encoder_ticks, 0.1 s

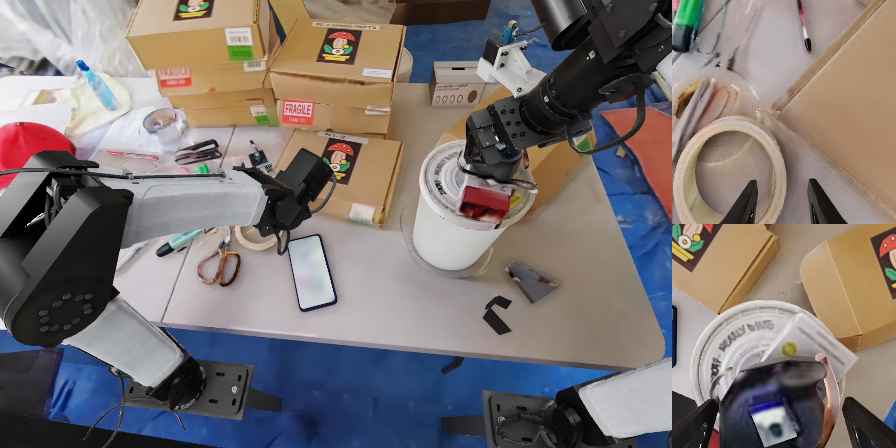R joints 21 95 107 -81 -1 -5, 331 -170 269, 31 15 -94, 43 -90 0, 94. L joints -32 98 53 -27 -34 -58, 339 202 55, 52 34 -78, 53 -85 -2, 38. Camera -26 11 621, 51 10 -85, 10 -99 -5
2282,3127,3261,1122,2031,1996,94,1686,3158,2650,1741,1659,1390,38

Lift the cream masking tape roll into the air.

2287,3174,3383,1035,2031,1989,95,1694,3218,2637,1799,1641,1350,38
